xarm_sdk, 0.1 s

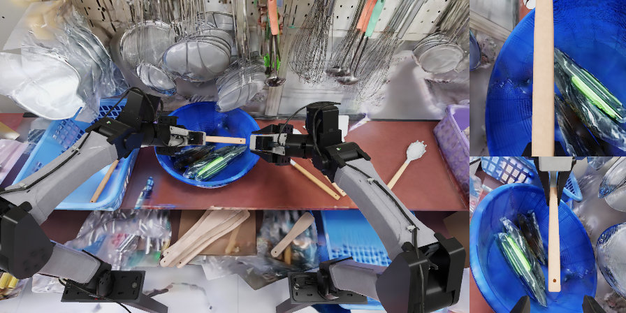R 309 -101 258, 39 82 -42, 78 -6 62, 45. L 355 83 214, 46 -59 -67, -80 6 -59, 14. Camera -119 -38 825, 56 -1 -83, 1 -100 2
right.set_servo_cartesian([309.3, -101.2, 258.0, 123.9, -41.9, 130.6])
right.set_gripper_position(417)
left.set_servo_cartesian([354.5, 83.3, 214.4, -138.4, -26.4, -115.5])
left.set_gripper_position(131)

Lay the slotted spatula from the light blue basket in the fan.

right.set_servo_cartesian([327.2, -72.5, 236.8, 123.3, -43.6, 131.1])
right.set_gripper_position(418)
left.set_servo_cartesian([353.3, 82.5, 221.3, -137.5, -26.3, -116.4])
left.set_gripper_position(0)
